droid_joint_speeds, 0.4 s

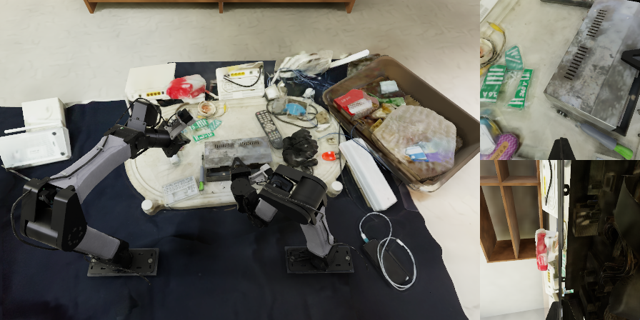R joints 55 116 30 72 45 99, 326 -53 67, 97 14 -18, -18 -4 -98, 2. L joints -19 89 65 -28 26 29, 355 114 156, 37 -58 -72, -84 -54 1, 0. Camera -115 -49 916, 46 -1 -89, -1 -100 1

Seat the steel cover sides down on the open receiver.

[0.00, 0.09, 0.01, 0.08, 0.00, 0.00, 1.00, 0.00, 0.00, 0.00, 0.00, -0.01, 0.00, 1.00]
